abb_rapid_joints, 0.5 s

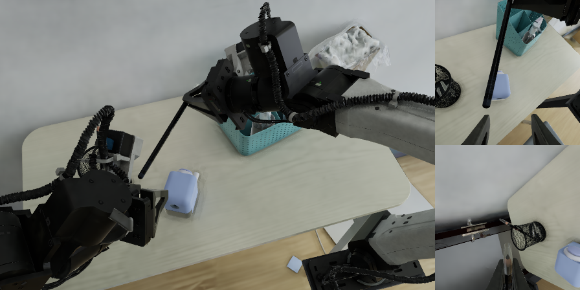R joints 33 71 51 -12 -19 74, 291 -54 230, 49 71 -50, -22 -45 -86, 9. L joints -73 58 45 -30 -22 -37, 147 41 204, 56 -54 -63, -52 -82 24, 45. Camera -119 1 739, 52 -13 -85, -23 -97 1
T_ROB_R: MoveAbsJ [33.1,71.4,51.4,-12.2,-19.4,74.0], vmax, fine, tool0;
T_ROB_R: g_MoveTo 8.6;
T_ROB_L: MoveAbsJ [-73.4,57.8,45.3,-30.4,-22.4,-37.4], vmax, fine, tool0;
T_ROB_L: g_MoveTo 45.0;

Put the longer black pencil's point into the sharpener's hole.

T_ROB_R: MoveAbsJ [31.0,65.2,48.4,-20.3,-19.4,82.1], vmax, fine, tool0;
T_ROB_R: g_MoveTo 1.3;
T_ROB_L: MoveAbsJ [-55.9,59.3,53.9,-34.1,5.8,-22.7], vmax, fine, tool0;
T_ROB_L: g_MoveTo 38.5;
